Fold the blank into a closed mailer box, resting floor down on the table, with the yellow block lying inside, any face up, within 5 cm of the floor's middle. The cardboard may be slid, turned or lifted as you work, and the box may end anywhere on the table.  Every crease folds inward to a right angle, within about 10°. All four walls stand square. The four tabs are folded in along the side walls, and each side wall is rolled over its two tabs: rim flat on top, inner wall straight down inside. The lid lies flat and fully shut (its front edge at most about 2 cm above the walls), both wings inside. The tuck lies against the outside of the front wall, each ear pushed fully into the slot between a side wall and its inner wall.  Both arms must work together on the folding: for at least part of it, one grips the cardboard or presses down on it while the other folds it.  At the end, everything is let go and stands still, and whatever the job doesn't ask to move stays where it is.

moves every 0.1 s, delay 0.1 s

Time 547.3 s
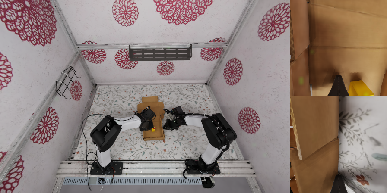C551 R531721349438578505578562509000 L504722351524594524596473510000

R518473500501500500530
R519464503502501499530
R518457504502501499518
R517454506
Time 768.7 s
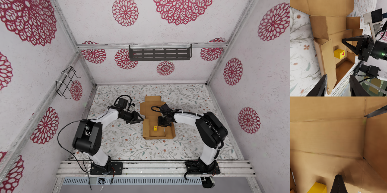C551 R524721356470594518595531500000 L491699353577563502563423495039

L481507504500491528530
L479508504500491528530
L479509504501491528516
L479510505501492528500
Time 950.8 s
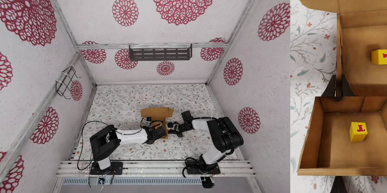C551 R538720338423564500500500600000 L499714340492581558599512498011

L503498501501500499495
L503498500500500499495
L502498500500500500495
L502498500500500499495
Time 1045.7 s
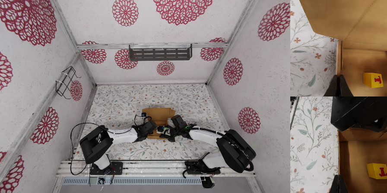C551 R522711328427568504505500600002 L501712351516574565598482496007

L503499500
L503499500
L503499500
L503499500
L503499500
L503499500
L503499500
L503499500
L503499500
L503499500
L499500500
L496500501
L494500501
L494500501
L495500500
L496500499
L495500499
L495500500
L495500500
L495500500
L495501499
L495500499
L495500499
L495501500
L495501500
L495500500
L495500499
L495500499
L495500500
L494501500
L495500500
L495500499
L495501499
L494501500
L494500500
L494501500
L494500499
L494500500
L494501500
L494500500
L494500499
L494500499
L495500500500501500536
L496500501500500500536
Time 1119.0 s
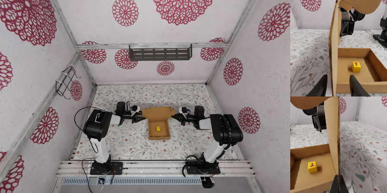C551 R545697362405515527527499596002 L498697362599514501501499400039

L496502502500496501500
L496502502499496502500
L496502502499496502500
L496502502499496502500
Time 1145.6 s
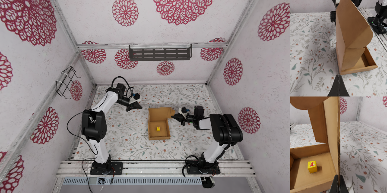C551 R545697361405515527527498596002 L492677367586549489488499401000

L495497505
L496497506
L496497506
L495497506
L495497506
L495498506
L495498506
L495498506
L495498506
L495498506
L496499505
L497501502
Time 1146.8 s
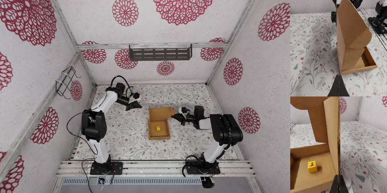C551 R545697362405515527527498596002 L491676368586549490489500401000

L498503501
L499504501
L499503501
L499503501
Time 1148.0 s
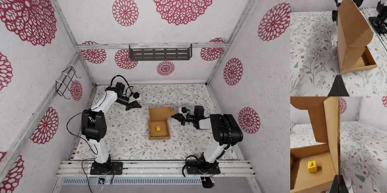C551 R545697362405515527527498596002 L491676368586551491490499401000

hold
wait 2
L500497494503494499540
L500495489506488499540
L500491483510483499530
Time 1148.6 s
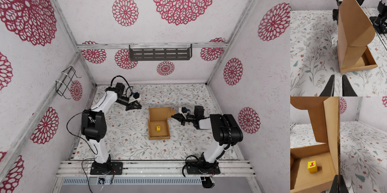C551 R545697362405515527527498596002 L490678367585551492493497400027

L502478487516480498507
L504474494519479497500
L506478496518478497500
L505482497516477497500
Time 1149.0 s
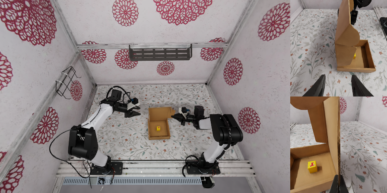C551 R545697362405515527527498596002 L489676359585552512511505401045

L503482497516476497500
L502479497516476496500
L501478497517476496500
L499478497517475496500
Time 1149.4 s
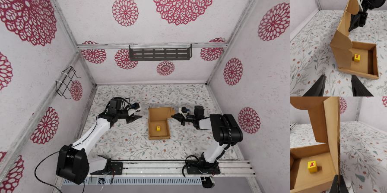C551 R545697362405515527527498596002 L490674354580549534531515406045

L498479497516475496500
L496479497516474496500
L495478496516473496500
L493479496516472496500
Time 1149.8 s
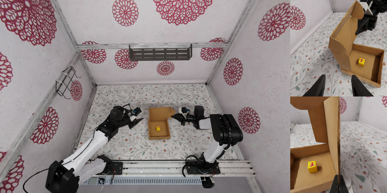C551 R545697362405515527527498596002 L491671349571544554548526416045

L491479496517471495500
L492483502513472492500
L494486507510472490500
L496487511508472487500
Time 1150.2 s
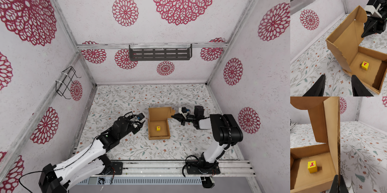C551 R545697362405515527527498596002 L493669344560538570562534429045

L499489509507474486500
L500490508507474485500
L499488507507475484500
L500487506507475483500
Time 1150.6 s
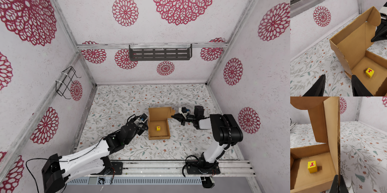C551 R545697362405515527527498596002 L496670344546534582576532444045

L499487505507475483500
L500486503506476482500
L501483503507476481500
L502478503507476480500
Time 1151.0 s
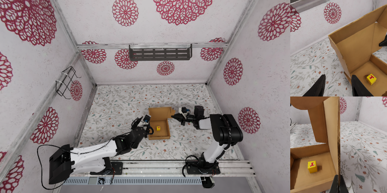C551 R545697362405515527527498596002 L498673344532530590587528460045

L503477502507476480500
L502479501507477481500
L500483500506479483500
L496488499505482486500
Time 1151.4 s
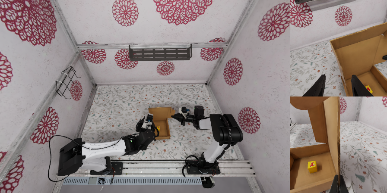C551 R545697362405515527527498596002 L502671345518524595596518477045

L496490498505483487500
L497491498505483488500
L499492497504484489500
L496493497504488492500
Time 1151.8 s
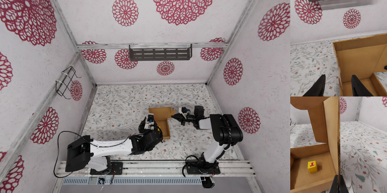C551 R545697362405515527527498596002 L504671345506521597599509491045

L493493497504492494500
L491493497504495496500
L493493498504496497500
L494493498503497498500
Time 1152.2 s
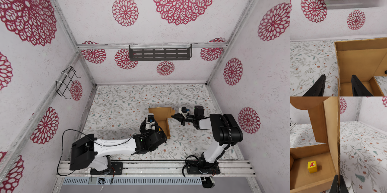C551 R545697362405515527527498596002 L504671345501521598600505497045

L495493497503497498500
L495493497503497498500
L496492498504497498500
L496491498504497498500
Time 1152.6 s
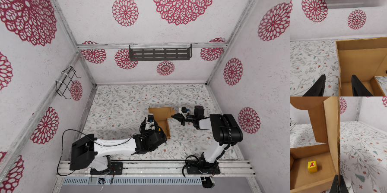C551 R545697362405515527527498596002 L504671345501521598600506498045

L497491498504498498500
L497491498504498498500
L497491498504498498500
L497491498504498498500
L497491498504498497500
L497491498504498498500
L497491498504498498500
L497491498503498498500
L497491498504498498500
L497491498504498498500
L497491498504498497500
L497491498504498497500
L497491503503498498495
L497492508503499498495
L498492512503499498500
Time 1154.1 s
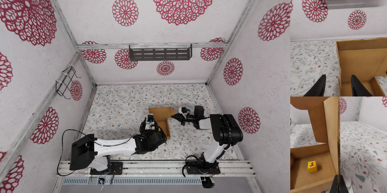C551 R545697362405515527527498596002 L504671345501521598600506498042

L498493515502500498500
L498496516
L499498515501502499500
L500499510
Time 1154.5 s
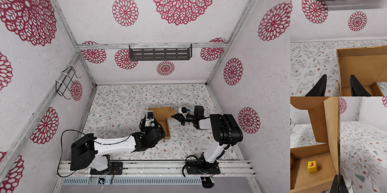C551 R545697362405515527527498596002 L503669350501521598600505498041

L500500508501501499495
L500501507502501500495
L498501506502500500495
L497500507
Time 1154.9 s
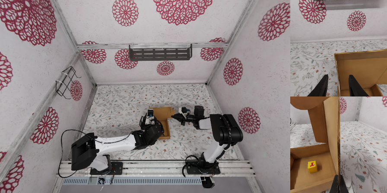C551 R545697362405515527527498596002 L504669352502521598600505497036

L497500507
L497501506
L497502506
L497502507
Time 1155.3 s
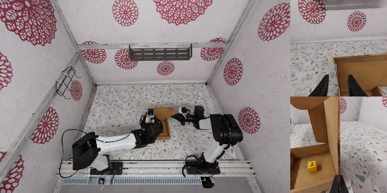C551 R545697362405515527527498596002 L504670354502521598600505496035

L496501506
L496501504
L497500501
L497500500
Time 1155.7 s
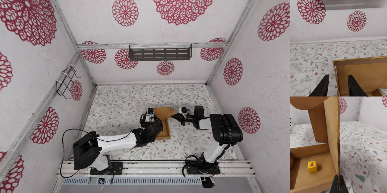C551 R545697362405515527527498596002 L504670356503521598600505496035

L496500500
L496500500
L496500500
L496500500
L496500500
L496499500
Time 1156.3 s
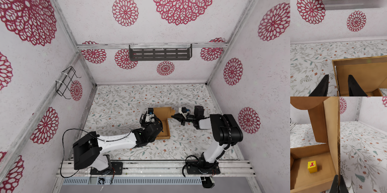C551 R545697362405515527527498596002 L504670356503521598600505496035

L497497500
L498497500
L497497500
L497497500
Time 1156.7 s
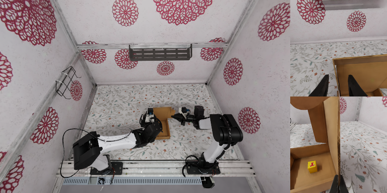C551 R545697362405515527527498596002 L504671356503520598600505496034

L497498500
L497498500
L497498500
L497498500500499499495
L497498500500499499495
L497498500500499500491
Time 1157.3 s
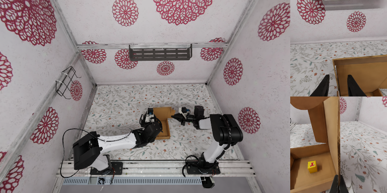C551 R545697362405515527527498596002 L504671356503520598600505496031

L497498500500499500491
L497498500500499500491
L497498500500499500491
L498498500500499499491
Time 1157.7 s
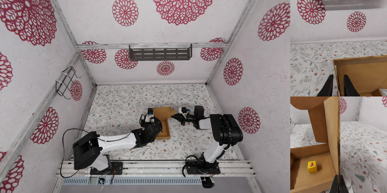C551 R545697362405515527527498596002 L504671356503520598600505496018

L498498499500499499492
L498498499500499500494
L498498499500499500495
L498498499500499500495
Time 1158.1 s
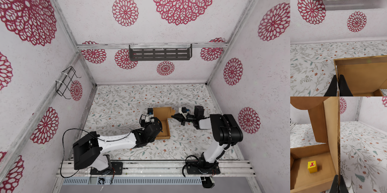C551 R545697362405515527527498596002 L504671356502520598600505497006

L501498499
L502498498
L502498498
L502498498
L502498498500501499506
L502498498
L502498498
L502498498
L502498498
L502498499
L501498499
L501498499
L501498499
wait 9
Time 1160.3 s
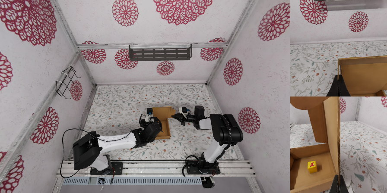C551 R545697362405515528528498596002 L503670356501520598600505498002

hold
L501499501500500499540
L501499501500500499540
L500499501500500500533
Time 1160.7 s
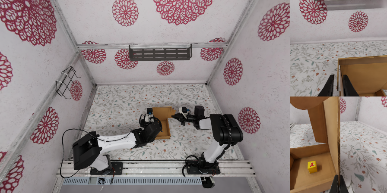C551 R545697362405515528528498596002 L503671356501520598600505498030

L500499500500500501511
L500499500501499501506
hold
L499498495
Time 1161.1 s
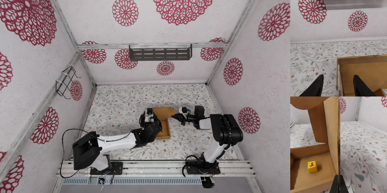C551 R545697362405515528528498596002 L503671356502521598600505497051

L499496489
L499495484
L497494482
L495495488501497501500
L494495490501496501500
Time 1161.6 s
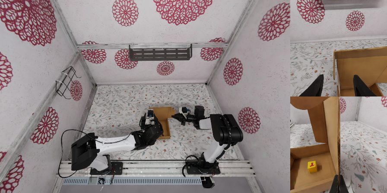C551 R545697362405515528528498596002 L504670352504521598600505495051

L494495491501496501500
L495494490502497501500
L495494492502497501500
L495494493502496501500
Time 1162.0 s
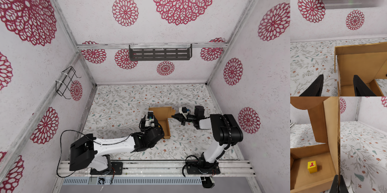C551 R545697362405515528528498596002 L504670348504522598600505495051

L495495493502496501500
L496495492502497501500
L496495491502497501500
L496494494502497501500
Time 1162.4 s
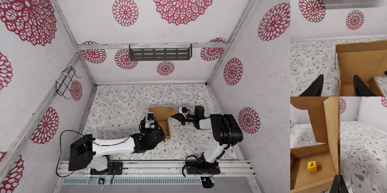C551 R545697362405515528528498596002 L504670346504522598600505495051

L496494497502497501500
L495494500503496501500
L496494500503497501500
L496494500503497501500
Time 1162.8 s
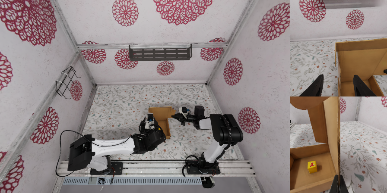C551 R545697362405515528528498596002 L504670345503522597600505495051

L497495500502497501500
L497495500502497501500
L497495500503497501500
L497495500503497501500
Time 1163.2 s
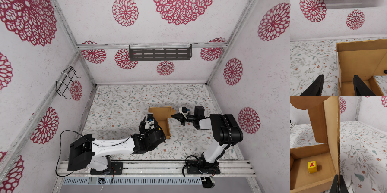C551 R545697362405515528528498596002 L504669345503522597600505496051

L497495500503498501500
L497496500503498501500
L497496500502498501500
L497497500502498501500
L497497500502498502500
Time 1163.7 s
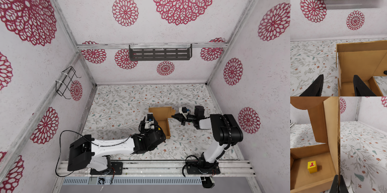C551 R545697362405515528528498596002 L504669345503522598600504496051

L497497500502498502500
L497497500502498502500
L497497500502498502500
L497497500502498502500
L497497500502498502500
L498497500502498502500
L498498500
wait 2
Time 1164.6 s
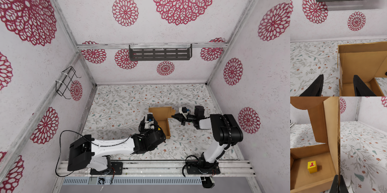C551 R545697362405515528528498596002 L503668345501520598600505498051

hold
hold
L501501507501498499495
L502502514501497498495
